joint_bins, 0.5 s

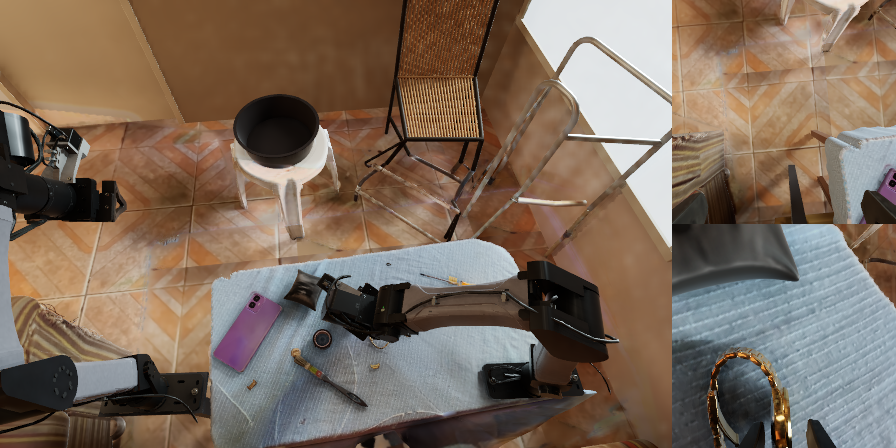R joints 75 109 70 -34 26 17, 168 -34 37, 48 13 -87, 73 -61 31, 26. L joints 12 77 98 -84 6 11, 276 443 300, 46 0 -89, 0 -100 0, 92. Camera -103 27 851, 51 -2 -86, -3 -100 1

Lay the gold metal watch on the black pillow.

128 128 128 128 128 127 72 128 128 128 128 128 128 255
